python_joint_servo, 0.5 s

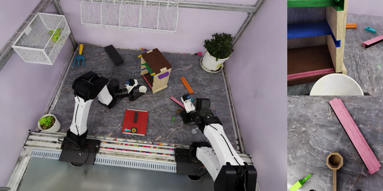R joints 6 50 23 -30 -13 -17, 225 -247 68, 52 26 -82, 45 -90 0, 38. L joints -24 128 41 75 44 9, 362 15 48, 36 -92 -15, -93 -37 0, 49. Camera -160 -30 888, 50 3 -87, 10 -100 2
right.servo_j([0.102, 0.868, 0.404, -0.526, -0.220, -0.304])
right.gripper.move(0.038)
left.servo_j([-0.415, 2.234, 0.717, 1.301, 0.765, 0.162])
left.gripper.move(0.049)

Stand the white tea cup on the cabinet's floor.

right.gripper.move(0.037)
left.servo_j([-0.394, 2.233, 0.799, 1.213, 0.729, 0.146])
left.gripper.move(0.044)
